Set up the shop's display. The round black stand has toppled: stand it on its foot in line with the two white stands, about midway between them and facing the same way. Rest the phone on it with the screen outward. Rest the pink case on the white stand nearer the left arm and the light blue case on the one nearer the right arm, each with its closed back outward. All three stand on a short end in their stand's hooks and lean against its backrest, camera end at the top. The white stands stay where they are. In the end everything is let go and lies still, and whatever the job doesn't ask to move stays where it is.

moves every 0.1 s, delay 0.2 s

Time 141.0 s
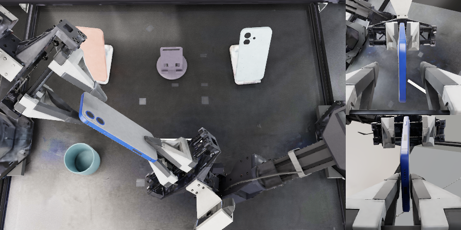C574 R485628275432437537572453552009 L471611283570552452429550450045

hold
hold
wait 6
L500500500500500500460
L500499500500499500460
L500499500500500500469
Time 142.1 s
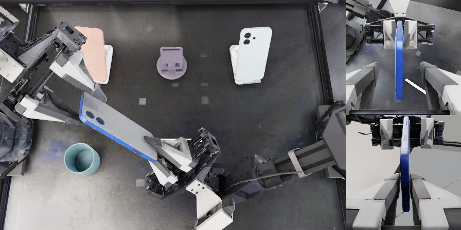C574 R485628275432437537572453552009 L471612283570553452429548449038

L500500500500500500489
L500500500500500500491
L500499499500500500491
L500500500500500500491
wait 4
R500500500500500499526
R500500500500500500526
R501500500500500500519
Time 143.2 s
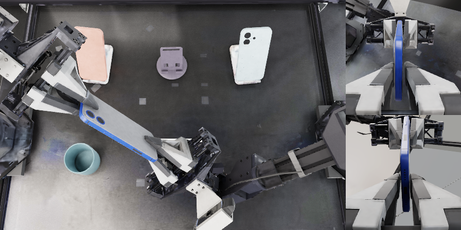C574 R485628275432437537572453552012 L470611284570553453429548449009

hold
hold
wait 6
R509506496
R518511491500500501500
R523519486500499501526
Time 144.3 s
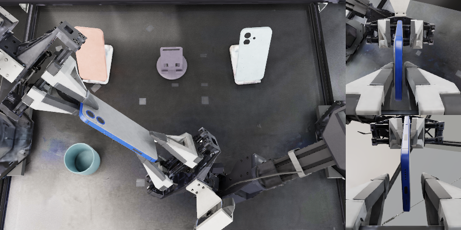C574 R485628275432437537572453551033 L470612284570553453429548449009

R524526483500499499526
R514524488501499498514 L495500507497497506491
R505517493501500497500 L491500514495495511491
R500511498 L492499524496491515491
R499511499 L495498530497489516491
